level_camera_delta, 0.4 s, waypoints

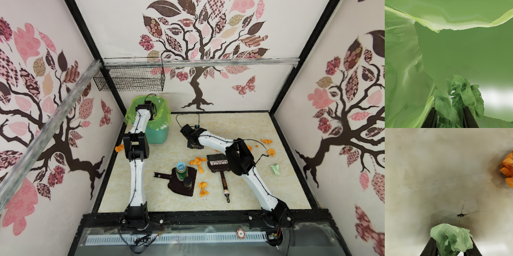R 13 864 561, 4 90 43, 100 0 -10, 28. L -302 827 638, -19 98 9, 98 20 -7, 27. Camera 888, -1 77 63, 100 1 0

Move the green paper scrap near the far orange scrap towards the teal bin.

R501502501500500500529 L500488517510500500529
